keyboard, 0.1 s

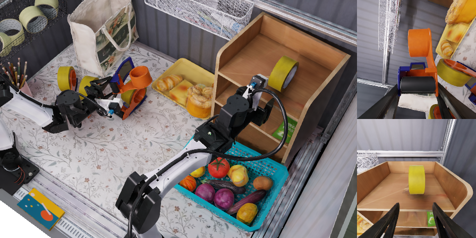R 242 866 716, 64 10 76, 77 0 -64, 63. L -245 1058 914, 65 -1 76, 20 97 -16, 60. Camera 1248, 0 81 59, 100 1 0

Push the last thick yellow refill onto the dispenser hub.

R> d8 r1 w8 L> x41
